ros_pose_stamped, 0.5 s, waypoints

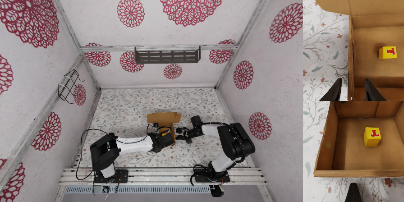R 231 -128 21, -1 77 -64, 100 0 -1, 0. L 212 37 68, 58 5 -81, -3 -100 -8, 39. Camera -126 41 891, 63 1 -78, -1 -100 -2
right_pose: {position: {x: 0.2311, y: -0.1275, z: 0.0214}, orientation: {x: -0.643, y: -0.639, z: -0.295, w: 0.304}}
right_gripper: {position: 0.0000}
left_pose: {position: {x: 0.2117, y: 0.0366, z: 0.0684}, orientation: {x: -0.952, y: 0.024, z: -0.303, w: 0.033}}
left_gripper: {position: 0.0391}

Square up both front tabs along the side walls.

right_pose: {position: {x: 0.2310, y: -0.1269, z: 0.0182}, orientation: {x: -0.642, y: -0.641, z: -0.293, w: 0.300}}
left_pose: {position: {x: 0.2214, y: 0.0419, z: 0.0570}, orientation: {x: -0.950, y: 0.030, z: -0.307, w: 0.054}}
left_gripper: {position: 0.0347}
